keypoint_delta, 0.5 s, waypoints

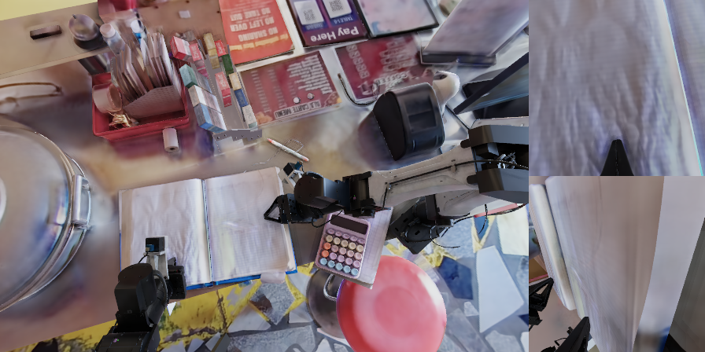R 22 730 120, -72 69 -10, 68 72 9, 54. L -229 726 6, 0 82 58, 100 -1 2, 0. Camera 910, -1 95 30, 100 1 0

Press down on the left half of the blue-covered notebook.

R488431499495491500499500500 L500511497502503494502503495
